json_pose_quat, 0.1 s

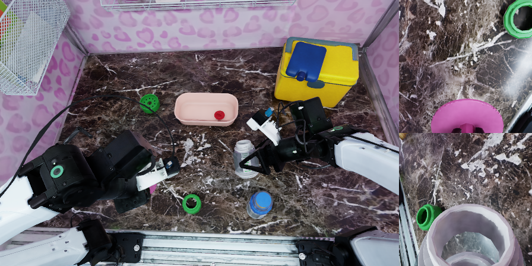R 223 -85 108, -1 82 -58, 66 -43 -62, 66. L 134 175 166, 24 -9 -97, -91 -38 -19, 11. Camera -4 -8 699, 46 9 -88, 4 -100 -8
{"right": {"position": [0.223, -0.085, 0.108], "rotation": [0.433, -0.831, -0.311, -0.159], "gripper": 0.066}, "left": {"position": [0.134, 0.175, 0.166], "rotation": [0.029, -0.821, 0.556, -0.125], "gripper": 0.011}}

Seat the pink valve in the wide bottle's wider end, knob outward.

{"right": {"position": [0.222, -0.077, 0.122], "rotation": [0.437, -0.848, -0.274, -0.117], "gripper": 0.024}, "left": {"position": [0.130, 0.144, 0.191], "rotation": [0.047, -0.816, 0.553, -0.165], "gripper": 0.005}}
